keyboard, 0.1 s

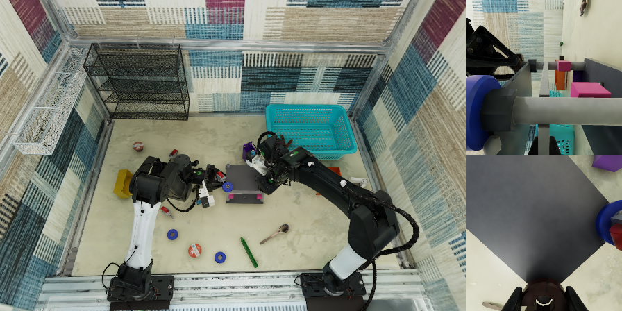R 121 847 470, -22 95 23, 72 -1 69, 37. L 1 901 513, 99 0 -15, 0 100 1, 6. Camera 982, 1 82 57, 100 -1 0

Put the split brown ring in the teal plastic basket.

R> d3 r14 w6 x7 L> x6
